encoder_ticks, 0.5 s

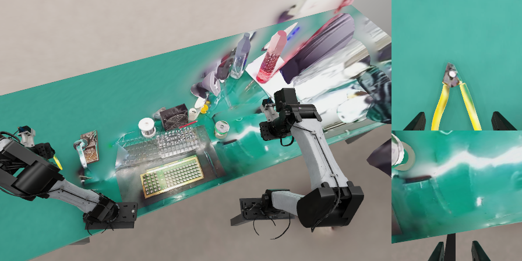R joints 1 73 67 -70 -1 -8, 251 -301 177, 24 3 -97, 15 -99 0, 30. L joints 59 102 65 -35 14 37, 231 614 60, 36 13 -92, 34 -94 1, 69. Camera -110 -3 895, 47 -3 -88, -3 -100 2
2058,2879,2812,1247,2031,1960,30,2717,3211,2789,1645,2211,2466,69

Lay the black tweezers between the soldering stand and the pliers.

2058,2878,2812,1247,2031,1960,31,2671,3137,2895,1453,2186,2421,58
